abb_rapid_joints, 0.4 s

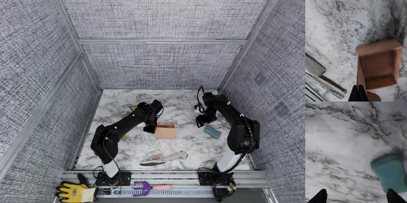R joints 4 102 83 -74 -2 -21, 310 -278 105, -7 2 -100, 41 -91 -5, 77. L joints -40 100 85 -68 6 -114, 255 71 130, 4 -15 -99, 96 -27 8, 2. Camera -124 72 881, 64 0 -77, 0 -100 0
T_ROB_R: MoveAbsJ [3.5,102.2,83.3,-74.3,-1.9,-21.0], vmax, fine, tool0;
T_ROB_R: g_MoveTo 77.3;
T_ROB_L: MoveAbsJ [-39.5,99.7,85.1,-68.5,5.6,-114.1], vmax, fine, tool0;
T_ROB_L: g_MoveTo 2.5;

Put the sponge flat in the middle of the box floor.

T_ROB_R: MoveAbsJ [-6.1,99.2,76.7,-68.9,-0.3,-46.3], vmax, fine, tool0;
T_ROB_R: g_MoveTo 85.2;
T_ROB_L: g_MoveTo 1.1;
